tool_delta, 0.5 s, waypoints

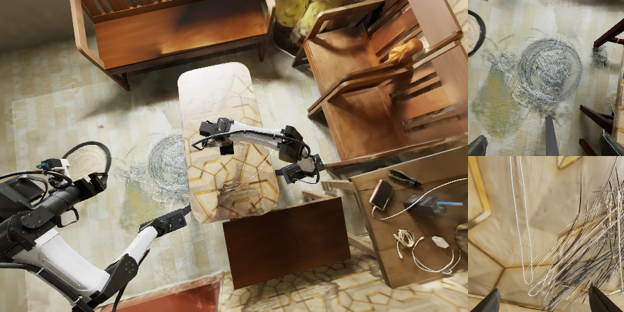R -36 806 163, 1 100 -6, -12 6 99, 74. L -500 565 -12, -17 89 43, 92 -1 38, 92. Camera 886, 0 99 14, 100 0 0

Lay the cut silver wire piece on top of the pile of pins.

R513482509505500492500 L500500500
